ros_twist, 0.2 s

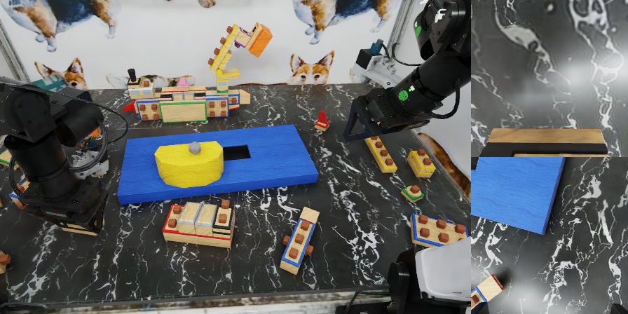R 262 -295 177, 36 28 -89, 37 -92 -14, 79. L 171 218 69, 1 0 -100, -24 -97 0, 64. Camera -158 -35 505, 74 -4 -67, -6 -100 0

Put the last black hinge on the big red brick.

right_twist: {linear: {x: 0.000, y: 0.000, z: 0.000}, angular: {x: 0.00, y: 0.00, z: 0.00}}
right_gripper: {position: 0.080}
left_twist: {linear: {x: 0.036, y: -0.061, z: 0.036}, angular: {x: 0.02, y: 0.00, z: -0.70}}
left_gripper: {position: 0.023}
